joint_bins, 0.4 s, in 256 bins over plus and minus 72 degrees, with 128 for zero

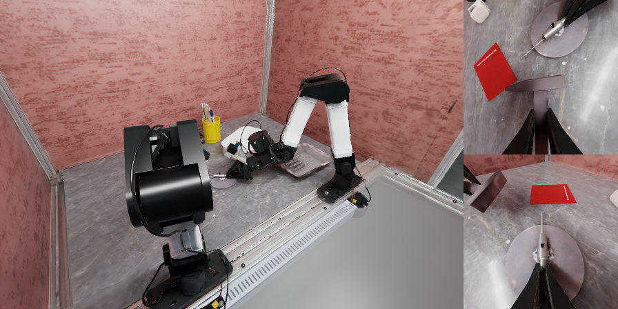R joints 42 110 32 46 -11 -5, 288 4 23, 49 70 -53, 82 -57 0, 11. L joints -17 69 33 -23 11 50, 258 188 76, 42 -33 -85, -88 -38 -28, 21. Camera -270 375 561, 69 -47 -55, -57 -82 0

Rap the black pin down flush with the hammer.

128 128 128 128 128 128 0 128 130 118 165 145 168 0
